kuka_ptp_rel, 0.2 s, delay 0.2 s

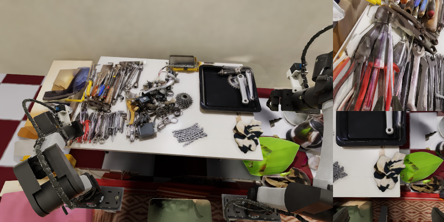R joints -13 77 97 -84 -6 -11, 275 -346 305, 45 1 -89, 0 -100 -1, 93. L joints 39 72 29 -10 27 7, 273 423 66, 69 -2 -72, 28 -91 30, 12. Camera -122 21 842, 54 3 -84, 6 -100 1

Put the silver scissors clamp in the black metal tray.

L: PTP_REL {A1 0.05, A2 -0.12, A3 -0.19, A4 0.07, A5 0.04, A6 0.05}
L: GRIP(0.0)
